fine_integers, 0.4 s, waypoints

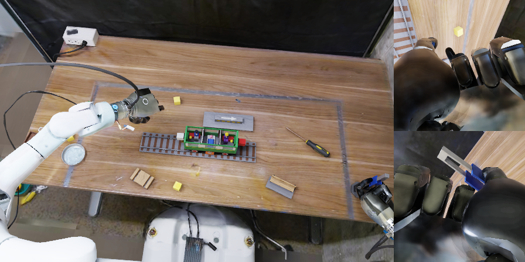R 390 -570 113, 86 -31 -41, -33 -94 2, 19, tips 37 -142 241, 38 -170 241, 32 -137 144, 51 -142 133, 63 -144 118. L 552 209 159, 31 8 -95, 75 -64 19, 20, tips -40 150 233, -40 178 233, -17 148 143, 1 156 132, 19 161 122. Camera 32 1 1135, 43 4 -90, 9 -100 0
38956,-56970,11281,24533,-3992,15740,1932,3675,-14235,24140,3804,-17027,24106,3158,-13739,14355,5089,-14158,13257,6261,-14383,11842,55158,20925,15946,27471,13098,4870,1961,-3984,15032,23301,-3989,17827,23270,-1709,14822,14311,71,15590,13212,1869,16065,12211

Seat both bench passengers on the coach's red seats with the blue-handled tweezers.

39055,-56868,9953,24541,-3943,15770,2138,3683,-14257,24130,3815,-16961,24076,3157,-13739,14355,5089,-14158,13257,6261,-14383,11842,55170,20925,15921,27459,13108,4867,2200,-3943,15121,23268,-3974,17781,23253,-1709,14823,14311,70,15593,13209,1869,16065,12211
